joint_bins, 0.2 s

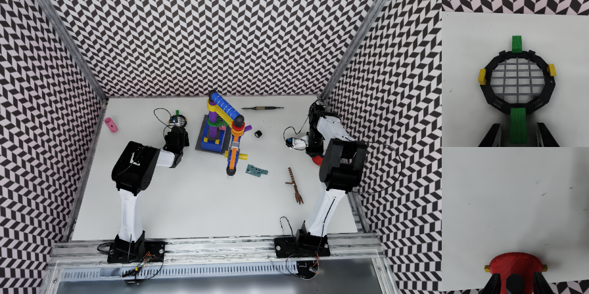R joints -11 120 90 -60 14 -89, 381 -423 44, -5 -25 -97, 98 -21 0, 32. L joints -19 126 61 32 -22 -13, 519 186 13, 86 8 -50, 10 -100 0, 35. Camera -92 19 943, 49 -3 -87, -3 -100 2

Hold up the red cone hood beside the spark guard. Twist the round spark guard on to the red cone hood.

128 128 128 128 128 128 87 128 128 128 129 128 128 92
